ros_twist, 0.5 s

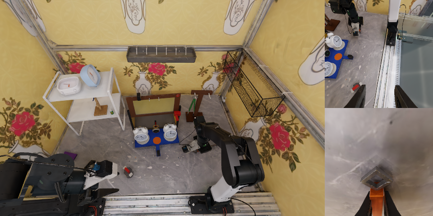R 277 -310 17, 4 -16 -99, 97 26 0, 16. L 40 82 320, 12 -76 -64, -98 -17 2, 45. Camera -63 -63 801, 65 -2 -76, -2 -100 1

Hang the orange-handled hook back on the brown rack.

right_twist: {linear: {x: -0.020, y: 0.006, z: 0.108}, angular: {x: 0.26, y: -0.40, z: -0.60}}
right_gripper: {position: 0.000}
left_twist: {linear: {x: 0.000, y: 0.000, z: 0.000}, angular: {x: 0.00, y: 0.00, z: 0.00}}
left_gripper: {position: 0.045}
